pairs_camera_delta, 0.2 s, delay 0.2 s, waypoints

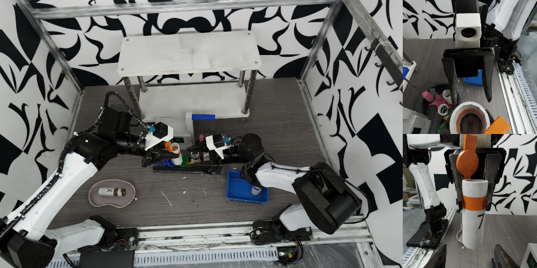R -31 73 753, -99 6 -10, -10 -85 51, 55. L -79 51 713, 90 17 39, 5 86 -51, 30. Camera 933, -2 -53 -85

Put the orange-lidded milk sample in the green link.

R: position x=+2 y=+4 z=+14 rotation rx=-2.7 ry=+1.9 rz=+0.0 grip=+1 | L: rotation rx=+0.0 ry=+0.5 rz=+0.1 grip=-12
